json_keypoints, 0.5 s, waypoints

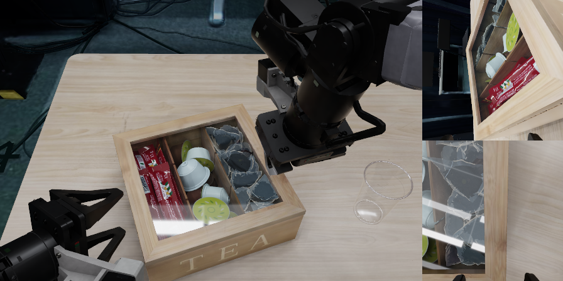R 268 -65 142, 22 7 -97, 32 -95 0, 46. L 193 162 125, 69 -63 -34, -39 7 -92, 57. Camera -54 49 552, 66 -2 -75, -1 -100 1
{"right": {"points": [241.6, -73.2, 258.9, 257.0, -33.2, 142.0, 278.1, -96.1, 142.1]}, "left": {"points": [109.9, 237.6, 165.9, 178.1, 164.2, 89.4, 208.4, 159.1, 160.0]}}

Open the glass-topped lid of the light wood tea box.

{"right": {"points": [238.5, -76.1, 206.6, 253.7, -36.7, 89.6, 274.5, -98.8, 89.7]}, "left": {"points": [110.2, 237.7, 165.4, 178.0, 164.2, 88.9, 208.5, 159.2, 159.0]}}
